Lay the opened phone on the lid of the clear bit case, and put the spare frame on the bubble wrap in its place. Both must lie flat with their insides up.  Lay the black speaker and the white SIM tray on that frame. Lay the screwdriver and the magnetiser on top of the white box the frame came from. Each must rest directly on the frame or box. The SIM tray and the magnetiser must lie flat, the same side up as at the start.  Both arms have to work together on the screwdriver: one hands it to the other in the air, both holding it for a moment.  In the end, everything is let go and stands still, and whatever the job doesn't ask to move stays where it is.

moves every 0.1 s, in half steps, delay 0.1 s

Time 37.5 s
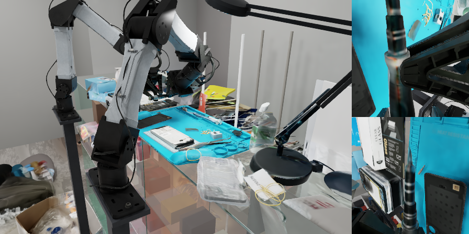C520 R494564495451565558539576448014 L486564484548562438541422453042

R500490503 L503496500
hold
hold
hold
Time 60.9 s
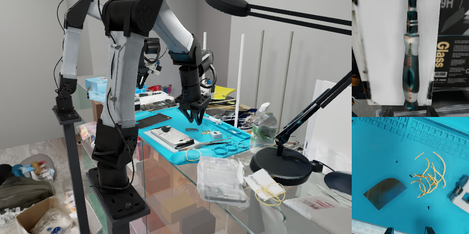C520 R520580455516596524577503436029 L460571544499600498553499415033

R586478492519516474494
R584478492518514475500
R575484492516514476495
R572490489513514479500
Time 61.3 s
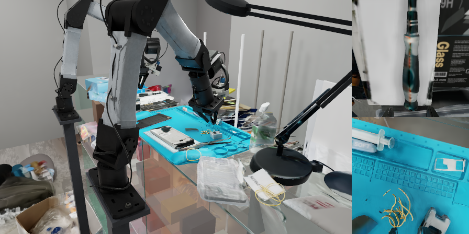C520 R533579456530589534571503430022 L460571544499600498553499415033

R564500489508512482500
R558506489503510486500
R540510487499508490500
R536512488499506493500
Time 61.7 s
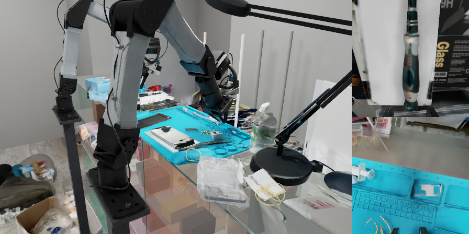C520 R542580457539584539567503426020 L460571544499600498553499415033

R536508491499504493500
R536508491497504494500
R533506494497502494500
R533500499499502493500
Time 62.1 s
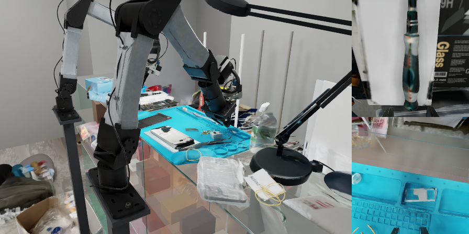C520 R544583456539584537566503425020 L460571544499600498553499415033

R535496502500502492500
R532490502502502493500
R534486504503502492500
R537484507503502492500
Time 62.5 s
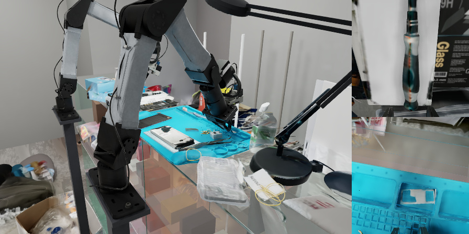C520 R545586456539585536566502425020 L460571544499600498553499415033

R534482506503500492500
R531480506503500492500
R531474509504500490500
R531472509504500490500
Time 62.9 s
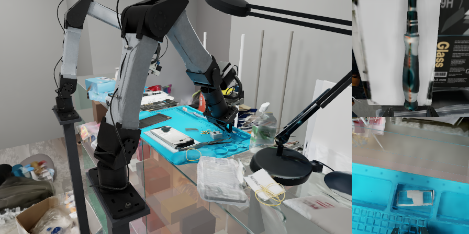C520 R546587456539585536566502425020 L460571544499600498553499415033

R530474508503500492500
R530474508503500492500
R524478508504502493500
R514488503
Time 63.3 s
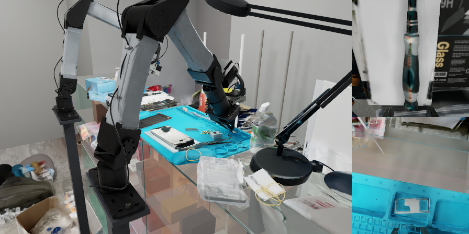C520 R548585457541583537566501425020 L460571544499600498553499415033

R506494500
R506496500
R503496500
R503496500
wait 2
R506504503
R510510507499498499500
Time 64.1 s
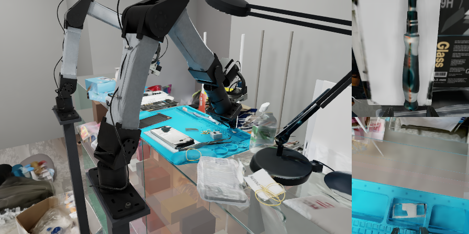C520 R550584457542582538565501424020 L460571544499600498553499415033

R508512506
R504516504
R504516504
R506512506
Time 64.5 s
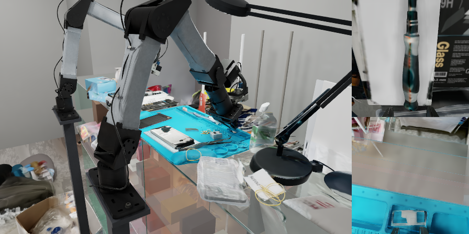C520 R551585458543582538566500425020 L460571544499600498553499415033

R506514506
R506514506
R504514504
R503514503
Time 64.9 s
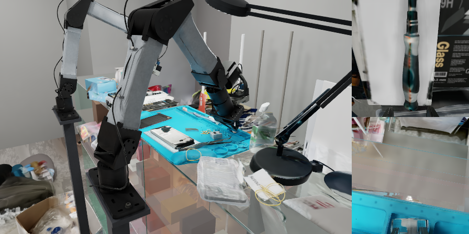C520 R552587459543582538566500425020 L460571544499600498553499415033

R501510501
R501508501
R500506500
R500506500
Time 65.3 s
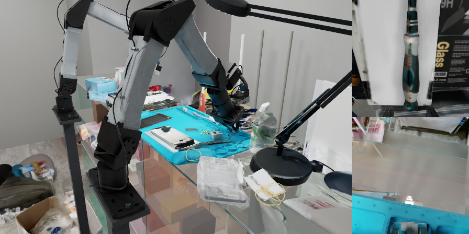C520 R552588460543582538566500425020 L460571544499600498553499415033

R499506499
R499506499
R499506499
R499504499
hold
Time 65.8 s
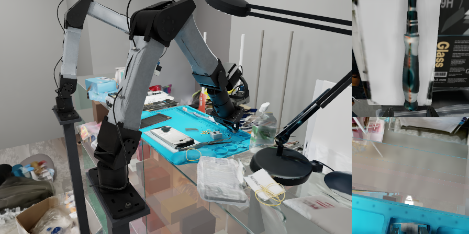C520 R552588460542582537566500425020 L460571544499600498553499415033

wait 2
R500504500
R499508499
R499512499
R497514497
R496516496
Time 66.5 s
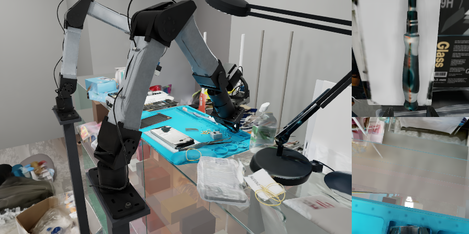C520 R553589460543582538566500425020 L460571544499600498553499415033

R494518494
R494518494
R492520494
R492520494
R493520493
R492520494
R492520494
R492520494
R492520494
R492520494
R492520494
R492520494
R492520494
R492522494
R493522493
R492522494
R494506497500500503500
R499490499501500501500
R496492496
R493494496499498501500
R493494496
R493494496
R493494496
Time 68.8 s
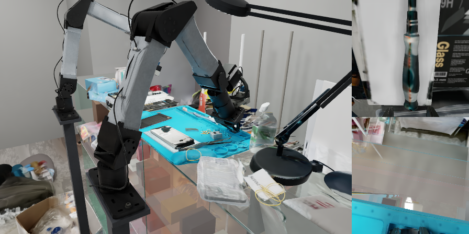C520 R553589460543582538566500425019 L460571544499600498553499415033

R494494494
R494494494
R493494496
R496492498
R496492498
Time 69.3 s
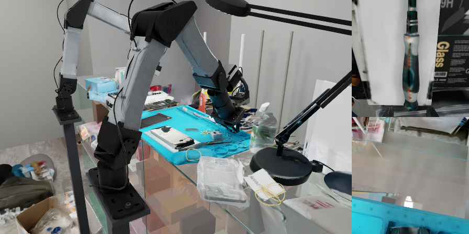C520 R553589460543582538566500425019 L460571544499600498553499415033

R497492500
R499492499
R500492500
R500492500
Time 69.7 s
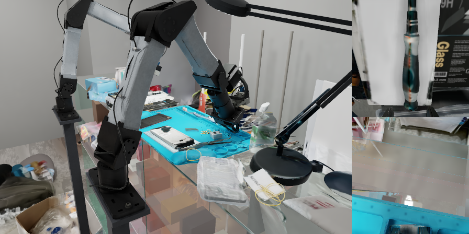C520 R553589460542582537566500425019 L460571544499600498553499415033

R499494501
hold
hold
R497504500
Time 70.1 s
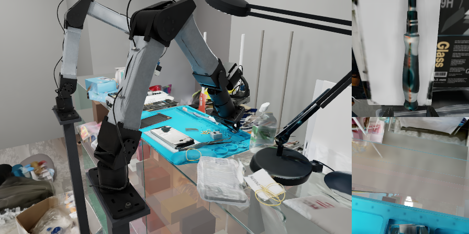C520 R553588460543582538566500425019 L460571544499600498553499415033

R497504500
R497504500
R497504500
hold
hold
R497504500
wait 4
R498504504
R499506501
R499508499
R499510499
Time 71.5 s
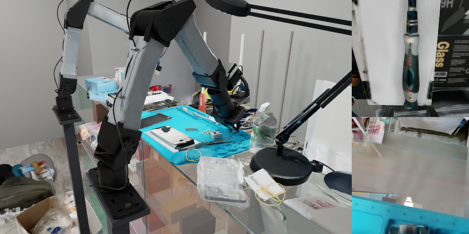C520 R553588460543582538566500425019 L460571544499600498553499415033

R499508499
R499506499
R499506499
R499506499
R500506500
R499506501
R500506500
R500506500
R500506500
R500506500
R500506500
R500506500
R499506501
R497506503
R499504501
hold
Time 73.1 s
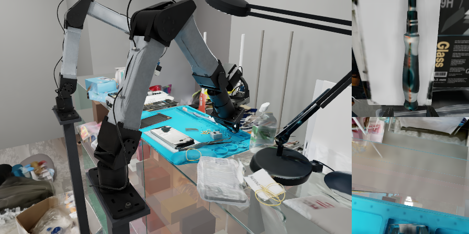C520 R553588460543582538566500425019 L460571544499600498553499415033

hold
hold
hold
R497502503
R497502503
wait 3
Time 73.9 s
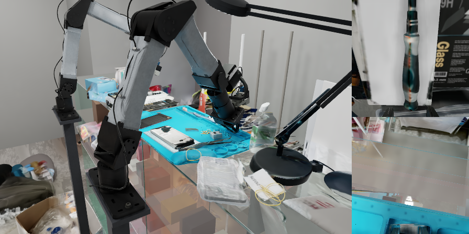C520 R553589460543582538566500425019 L460571544499600498553499415033

R499502501499500501500
R499506501
R500508500
R499512499497500503500
R499514499
R499514499
R497514497
R497514497
